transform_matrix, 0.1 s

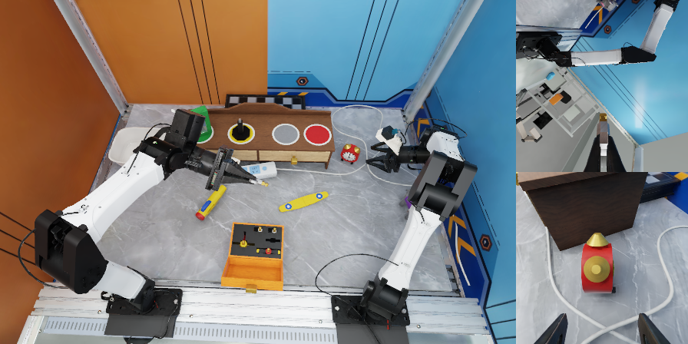R 483 -376 62, 35 78 -52, 91 -41 1, 62. L 229 16 304, -24 -94 -23, 68 -33 66, 6. Camera -134 -26 905, 54 4 -84, 4 -100 -2
right matrix: 0.205 0.914 0.350 0.483 0.476 -0.405 0.781 -0.376 0.855 0.006 -0.518 0.062; gripper: 0.062
left matrix: 0.698 0.676 -0.238 0.229 0.001 -0.333 -0.943 0.016 -0.716 0.658 -0.233 0.304; gripper: 0.006

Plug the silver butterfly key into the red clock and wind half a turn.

right matrix: 0.210 0.914 0.346 0.482 0.458 -0.405 0.792 -0.373 0.864 -0.008 -0.503 0.065
left matrix: 0.699 0.675 -0.237 0.229 0.001 -0.332 -0.943 0.016 -0.715 0.659 -0.233 0.304; gripper: 0.000
